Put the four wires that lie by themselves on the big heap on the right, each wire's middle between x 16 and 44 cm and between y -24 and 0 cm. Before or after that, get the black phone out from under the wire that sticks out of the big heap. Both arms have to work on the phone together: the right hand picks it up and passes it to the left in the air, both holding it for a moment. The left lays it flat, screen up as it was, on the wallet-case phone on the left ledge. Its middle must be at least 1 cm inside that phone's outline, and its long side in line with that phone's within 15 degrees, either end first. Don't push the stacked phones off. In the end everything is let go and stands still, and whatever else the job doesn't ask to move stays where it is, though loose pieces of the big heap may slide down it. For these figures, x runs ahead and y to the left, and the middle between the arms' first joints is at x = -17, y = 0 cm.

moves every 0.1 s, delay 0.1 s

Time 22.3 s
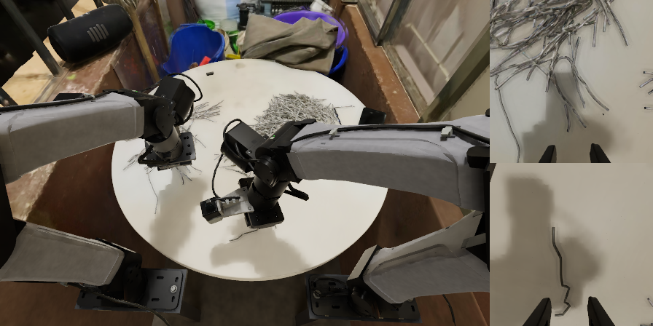C554 R501632306478597498474496596032 L456627343492595531598501522030

R506517490496498496500 L469503487503487501500
R506516490496498496500 L473506488503488501500
R506515491496498496500 L476511487502490501500
R507516490496498496500 L473514485502489501500
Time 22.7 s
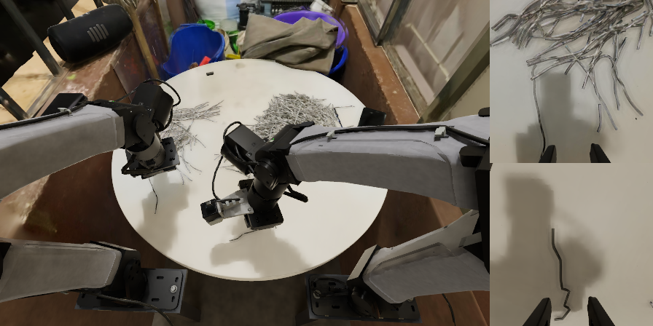C554 R501633306477597498474496596032 L444629338487594530593501536030

R507516490495497496500 L477511489504490501500
R507515490495498496500 L484506495505493500500
R507514490495498496500 L490508498505495500505
R507513490496498496500 L493510500504497501505
